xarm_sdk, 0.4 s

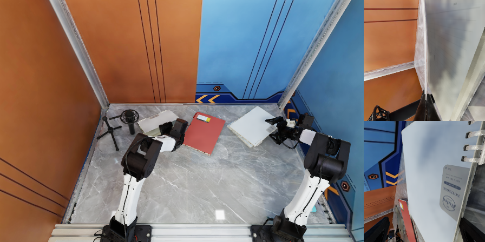R 507 -409 68, 69 44 -57, -45 -36 -82, 94. L 522 196 67, 76 53 -37, -34 -17 -93, 2. Camera -111 77 890, 63 0 -77, 0 -100 0
right.set_servo_cartesian([506.7, -409.3, 67.8, -124.9, -2.8, -55.5])
right.set_gripper_position(846)
left.set_servo_cartesian([521.8, 196.3, 67.1, -111.9, 2.9, -56.0])
left.set_gripper_position(14)

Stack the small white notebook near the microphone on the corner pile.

right.set_servo_cartesian([475.6, -419.3, 74.5, -124.5, -0.4, -54.4])
right.set_gripper_position(850)
left.set_servo_cartesian([458.5, 178.2, 88.0, -111.6, 0.0, -63.2])
left.set_gripper_position(0)
